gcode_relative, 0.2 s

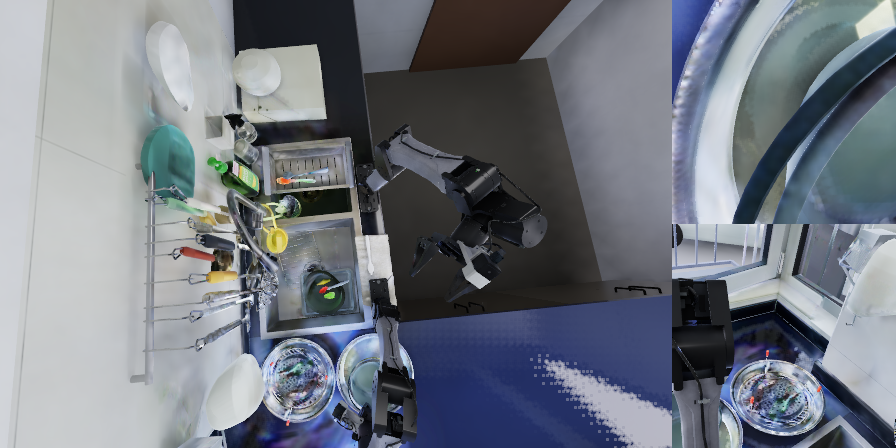R -36 123 517, 66 73 -19, 75 -62 22, 92. L 95 552 66, -10 -21 -97, -47 -85 23, 8. Camera 154 74 1065, -1 -16 -99, -100 9 0

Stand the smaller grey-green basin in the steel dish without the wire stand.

T2 G91 G1 X1.8 Y5.1 Z0.8 A1.4 B-0.4 C0.4 S19.4
